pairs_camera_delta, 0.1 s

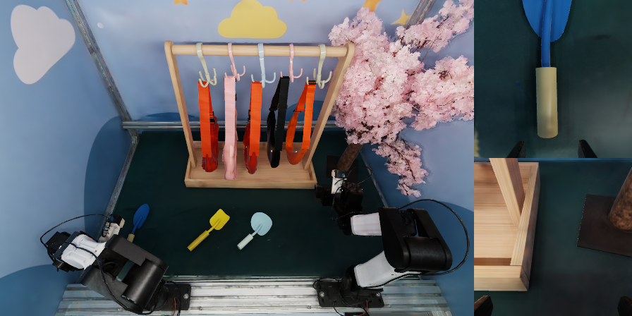R 375 120 942, 1 -37 93, 100 2 0, 96. L -401 313 791, 6 25 97, 99 7 -8, 41. Camera 870, 1 -64 -77

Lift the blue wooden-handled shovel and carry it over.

R: position x=+0 y=+0 z=+0 | L: position x=-5 y=+8 z=+21 rotation rx=-0.2 ry=-1.3 rz=+0.3 grip=+1
